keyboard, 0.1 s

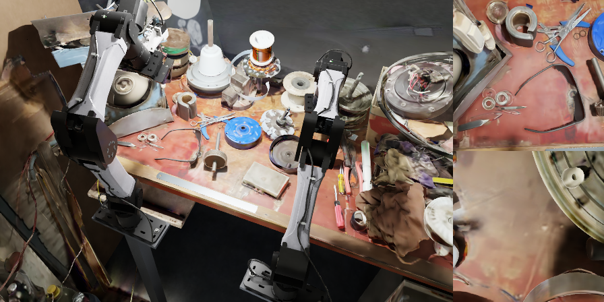R 295 906 899, 4 97 24, 100 -2 -9, 5. L -192 678 838, 19 87 45, 90 2 -43, 92. Camera 999, 0 77 64, 100 0 0

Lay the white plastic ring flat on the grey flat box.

R> r11 i1 x5
